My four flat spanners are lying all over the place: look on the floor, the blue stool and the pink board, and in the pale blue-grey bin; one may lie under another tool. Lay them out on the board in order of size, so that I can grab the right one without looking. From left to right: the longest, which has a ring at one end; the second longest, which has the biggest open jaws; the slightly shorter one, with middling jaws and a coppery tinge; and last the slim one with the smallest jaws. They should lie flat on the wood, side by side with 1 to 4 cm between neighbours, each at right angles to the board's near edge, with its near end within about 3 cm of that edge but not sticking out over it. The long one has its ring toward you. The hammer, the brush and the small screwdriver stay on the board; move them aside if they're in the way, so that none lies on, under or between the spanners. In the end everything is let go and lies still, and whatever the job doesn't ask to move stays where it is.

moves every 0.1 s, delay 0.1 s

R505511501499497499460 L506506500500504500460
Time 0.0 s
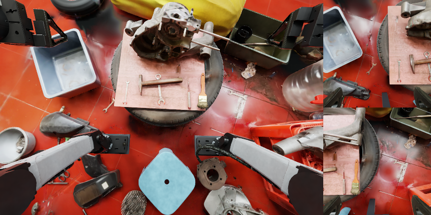C578 R575566308503589545600500495093 L427566308501587549600501496094

R510523502498493499460 L512512501500508501460
R514534503496489498469 L519518501500511502477
R517536505497487498488 L523517502501514502500
R516535508499485497494 L523514504503516503500
R510523508501487498500 L514507504504511502500
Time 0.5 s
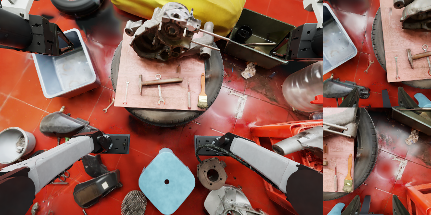C578 R580578307501592539600499501043 L433574308506589544599501486052

R510525509501486498500 L515508505504512502500
R513528510500486498500 L518510505504513502500
R516538509498485498500 L523515504504516502500
R511528507499488499500 L517509503504512501500
R511528508499487498500 L517509504504512501500
